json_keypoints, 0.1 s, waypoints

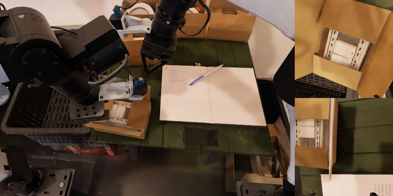R 277 23 158, -15 31 -94, 98 -8 -18, 54. L 163 126 139, 25 -7 -97, -96 -15 -24, 58. Camera -65 -11 550, 52 7 -85, 8 -100 -4
{"right": {"points": [294.9, -14.3, 270.9, 240.9, 25.6, 164.7, 313.8, 19.8, 151.5]}, "left": {"points": [133.1, 134.6, 254.6, 125.8, 120.5, 129.3, 200.9, 132.1, 148.2]}}

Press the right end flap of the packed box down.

{"right": {"points": [277.8, 10.8, 262.5, 224.2, 50.0, 156.0, 296.0, 41.2, 142.1]}, "left": {"points": [101.8, 155.1, 252.7, 109.6, 137.1, 129.3, 175.2, 140.6, 152.6]}}
